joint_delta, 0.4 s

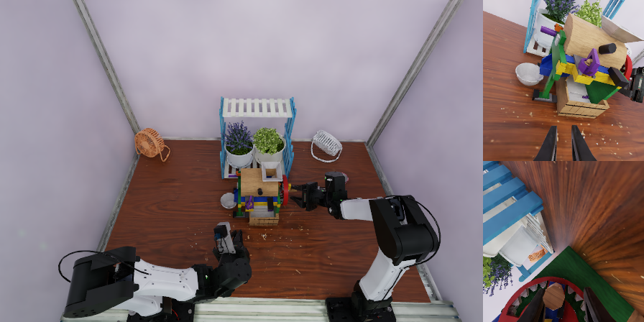R joints 7 103 43 21 -38 96, 396 -148 61, 52 69 -50, -68 -2 -73, 39. L joints -77 75 19 24 -61 -52, 202 72 119, 94 -22 -27, -11 -92 38, 15. Camera -115 58 882, 64 0 -77, 0 -100 0

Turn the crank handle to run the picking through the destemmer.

R504507517503523507501 L500500500500500500499
